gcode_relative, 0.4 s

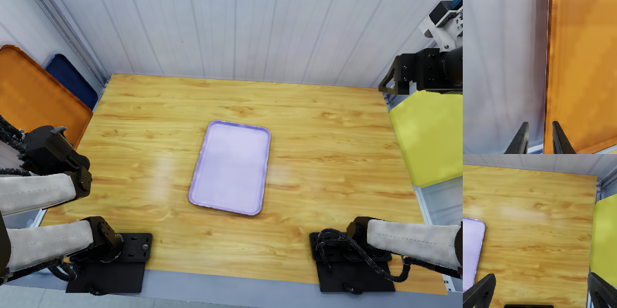R 279 -355 299, 45 1 -89, 1 -100 -1, 94. L 235 530 127, 38 91 -18, 93 -37 6, 24. Camera -33 0 615, 45 0 -89, 0 -100 0

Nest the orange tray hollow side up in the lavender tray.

T2 G91 G1 X4.8 Y9.6 Z-0.8 A-0.2 B-0.3 C0.0 S23.8
